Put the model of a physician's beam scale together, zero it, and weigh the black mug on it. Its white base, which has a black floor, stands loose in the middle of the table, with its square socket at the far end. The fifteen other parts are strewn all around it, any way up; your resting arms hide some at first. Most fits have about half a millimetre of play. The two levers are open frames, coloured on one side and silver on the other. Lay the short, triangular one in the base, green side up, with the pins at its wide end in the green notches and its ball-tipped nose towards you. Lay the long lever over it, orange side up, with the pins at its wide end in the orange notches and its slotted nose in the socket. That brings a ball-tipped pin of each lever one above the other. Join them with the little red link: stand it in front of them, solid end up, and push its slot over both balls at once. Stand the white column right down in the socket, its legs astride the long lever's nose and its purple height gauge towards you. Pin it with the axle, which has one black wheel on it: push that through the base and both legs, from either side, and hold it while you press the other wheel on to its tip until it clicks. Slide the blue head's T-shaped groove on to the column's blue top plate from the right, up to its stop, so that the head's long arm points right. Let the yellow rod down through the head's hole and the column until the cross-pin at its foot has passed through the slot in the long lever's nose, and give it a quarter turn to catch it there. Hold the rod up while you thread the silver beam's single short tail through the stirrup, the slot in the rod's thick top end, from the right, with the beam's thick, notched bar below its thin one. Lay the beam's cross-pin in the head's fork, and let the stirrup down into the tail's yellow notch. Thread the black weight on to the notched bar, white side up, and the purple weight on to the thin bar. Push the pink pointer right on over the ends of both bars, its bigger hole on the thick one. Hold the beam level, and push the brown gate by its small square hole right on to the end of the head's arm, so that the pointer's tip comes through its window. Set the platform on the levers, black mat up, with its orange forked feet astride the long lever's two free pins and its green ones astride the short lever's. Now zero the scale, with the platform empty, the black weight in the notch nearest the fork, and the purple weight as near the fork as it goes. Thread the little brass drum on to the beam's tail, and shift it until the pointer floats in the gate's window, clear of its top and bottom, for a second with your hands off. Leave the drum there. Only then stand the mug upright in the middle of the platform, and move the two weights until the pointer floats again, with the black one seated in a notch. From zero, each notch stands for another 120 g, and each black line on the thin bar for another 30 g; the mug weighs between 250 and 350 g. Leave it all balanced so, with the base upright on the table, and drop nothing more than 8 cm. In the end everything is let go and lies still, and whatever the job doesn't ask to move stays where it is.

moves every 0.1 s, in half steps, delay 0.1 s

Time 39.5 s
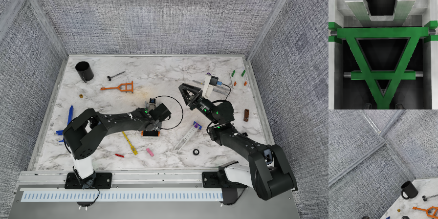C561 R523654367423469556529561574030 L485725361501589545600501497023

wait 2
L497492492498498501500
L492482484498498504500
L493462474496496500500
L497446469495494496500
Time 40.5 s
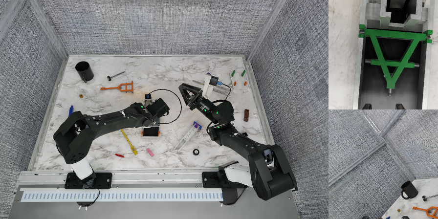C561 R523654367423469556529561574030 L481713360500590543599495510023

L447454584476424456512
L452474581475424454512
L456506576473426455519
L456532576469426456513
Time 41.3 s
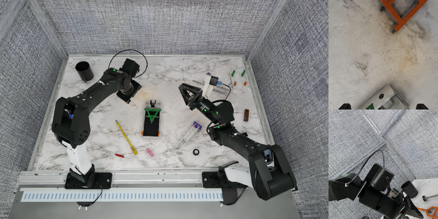C561 R523654367423469556529561574030 L461707387509595531552469580061

L460532585474426452505
L458536586474426452500
L464536573477438460500
L471536562480448465500
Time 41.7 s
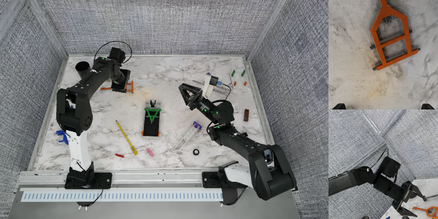C561 R523654367423469556529561574030 L453709401517594529510469595069

L490530533484468475500
L506524513486482483500
L514522500490492488500
L514520500492496491500
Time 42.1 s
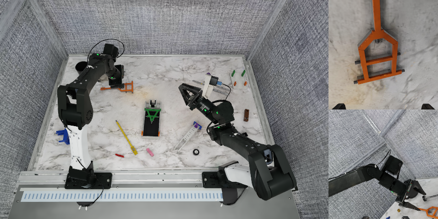C561 R523654367423469556529561574030 L450711407520594528490473596069

L513522501493500493500
L513522501493500493500
L511520502494500494500
L507514500
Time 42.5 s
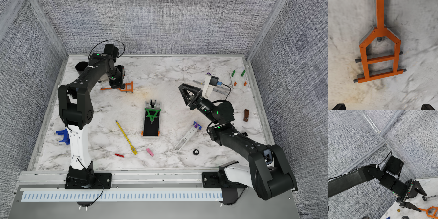C561 R523654367423469556529561574030 L451712407522594527489475596069

L503504501
hold
hold
hold
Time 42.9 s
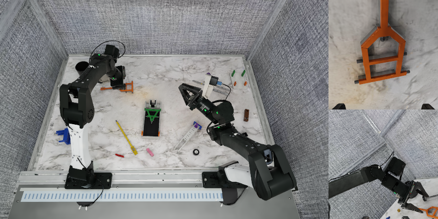C561 R523654367423469556529561574030 L452713407524594525488477597069

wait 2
L505522504488502500500
L509544506477502498500
L511558510475502497500
L509564499472502497500
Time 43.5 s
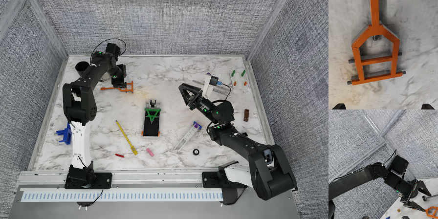C561 R523654367423469556529561574030 L453716410524594522488480597069

L502542489478500500500
L502524492486500500500
L501518494490500499500
L502514496492500498500
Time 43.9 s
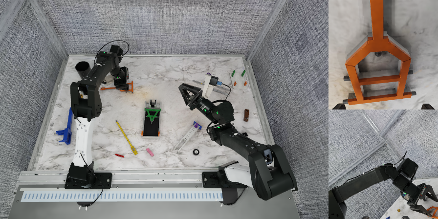C561 R523654367423469556529561574030 L454722411525596514489489599069

L500516493493500500500
L498514489493500500500
L497508492
L497508492
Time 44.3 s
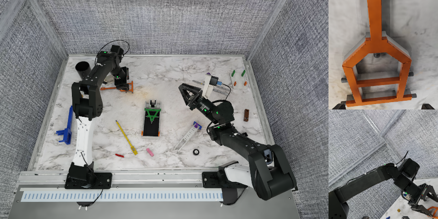C561 R523654367423469556529561574030 L454723412525596512489490599069

L498508494
L500514496
L501520494493500500500
L502524496493500500500
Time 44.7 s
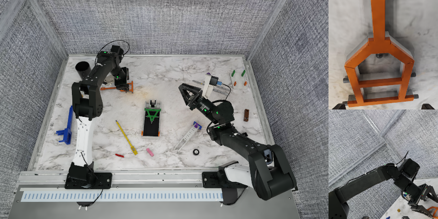C561 R523654367423469556529561574030 L454723411526596511489491599069

L503524498493500500500
L503514498
L506508501497500499500
L505508504497500499500
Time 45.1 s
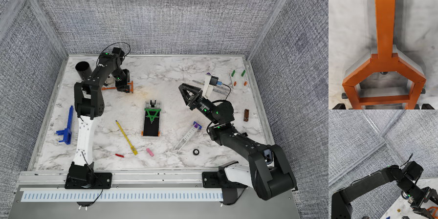C561 R523654367423469556529561574030 L455727411525596508489495599069

L505510504
L503510498
L503506493
L504502495
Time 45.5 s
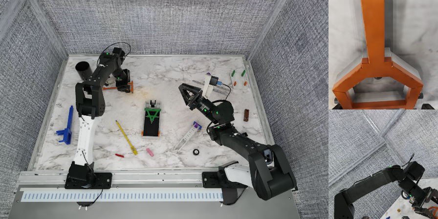C561 R523654367423469556529561574030 L455728412526596507489495599069

L504502495
L502502496
L502502496
L502502496
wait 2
L501502497497500499460
L499500498498500501460
L500500500500500500460
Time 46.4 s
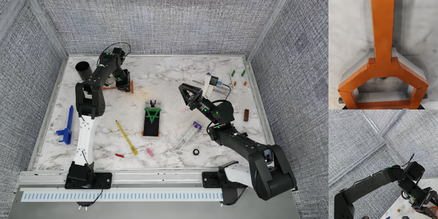C561 R523654367423469556529561574030 L455728411526596507489496599053

L500502500500500500460
L498502501500500500460
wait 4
R494542494499510477500 L501478483501506502490
R489584490496520453500 L503454467503514501490
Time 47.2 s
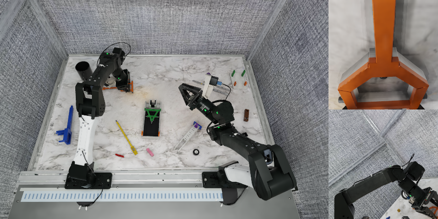C561 R523655367423469556530561574030 L455728411526596506489496599053

R480614470500526431500 L515430431502540503490
R472632454502528415500 L529406401500564504490
R473640446507530407500 L548382383504584502490
R478644448506532403500 L561366380509596499490
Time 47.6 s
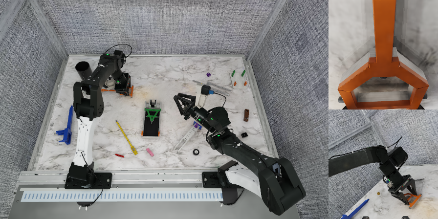C561 R517665359422488561550547573030 L456725401525597497506502600053

R481648448507534400500 L560370376511602498490
R485648450509534399500 L555384374509604499490
R488646448509534399500 L550410370504606500490
R494646449510534398500 L547428370504606502490
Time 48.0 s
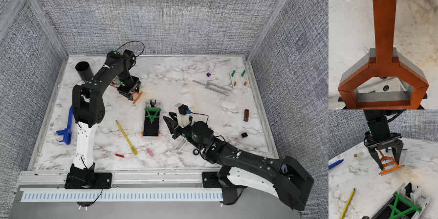C561 R506683346427519566569517571030 L465710384521597487552500585053

R488634448514532403500 L546448368502606503490
R482608450518528410500 L544458369504604502490
R478576459519522430500 L545466374506602501490
R482558469519520448500 L542472377506600498490
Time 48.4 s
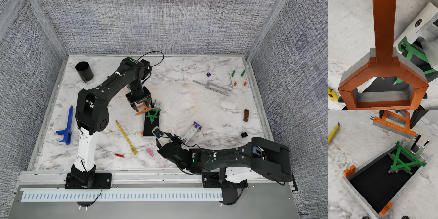C561 R498706333449549570570476568030 L474707365510596475588504547053

R501530490514518470500 L539482399508586497490
R511512502509516485500 L537492417509574496490
R516498506507512496500 L519506452509548496490
R510496505504510500500 L508518478508528495490
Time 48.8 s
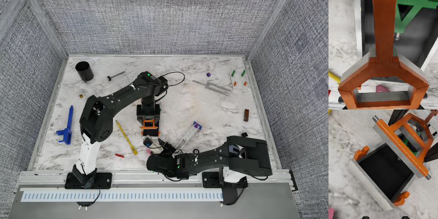C561 R495712330461553575567460563030 L483709349496595470600505505053

R505496504503506501500 L497504502510512493490
R504496502503506501500 L498490511512506492490
L500480512512504492490
L497478509510504493490
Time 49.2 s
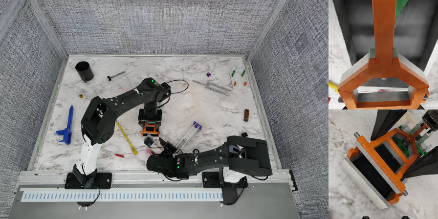C561 R496712330463552577569460560030 L483713347495595471600505498053

L495476508508504495490
R500504500 L494476506508504495490
R499504498 L494476506507502496490
L496480505507500496490
